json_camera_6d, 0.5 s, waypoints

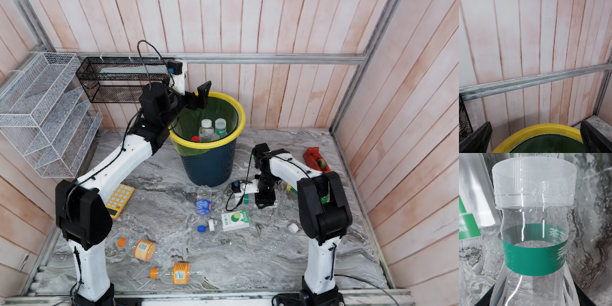R 114 175 935, -12 65 75, -1 -76 65, 53. L -107 -226 784, 46 -73 49, 88 35 -31, 90. Camera 874, 1 -64 -77
{"right": {"position": [0.114, 0.175, 0.935], "rotation": [-0.993, -0.067, -0.095, -0.011, -0.757, 0.654], "gripper": 0.053}, "left": {"position": [-0.107, -0.226, 0.784], "rotation": [-0.055, -0.582, -0.811, 0.884, 0.349, -0.311], "gripper": 0.090}}

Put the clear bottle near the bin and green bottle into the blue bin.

{"right": {"position": [0.131, 0.091, 0.790], "rotation": [-0.915, -0.366, -0.170, 0.311, -0.909, 0.278], "gripper": 0.030}, "left": {"position": [-0.159, -0.117, 0.720], "rotation": [-0.287, -0.895, -0.342, 0.865, -0.088, -0.495], "gripper": 0.091}}
